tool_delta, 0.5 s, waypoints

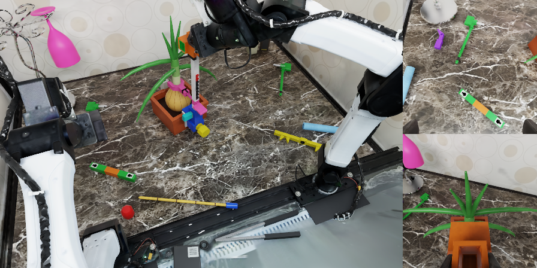R -11 363 584, -51 51 69, 79 -2 61, 31. L -293 491 400, -24 71 66, 94 0 34, 95. Camera 730, 0 78 62, 100 0 0

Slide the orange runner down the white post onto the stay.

R490500508500501500469 L500500500500500500501
